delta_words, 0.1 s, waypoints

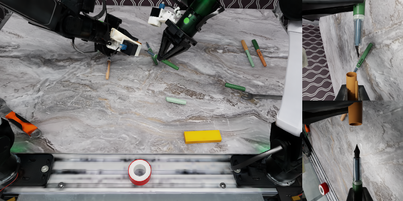R 43 398 487, -60 75 -30, 52 64 56, 10. L -46 399 554, 74 54 40, -34 81 -47, 14. Camera 489, 2 77 64, 100 -3 0

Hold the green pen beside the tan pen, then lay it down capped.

R right 1 near 1 tipaway 0 close 10 L right 2 down 4 near 6 tipnear 1 cw 1 tipleft 1 close 14
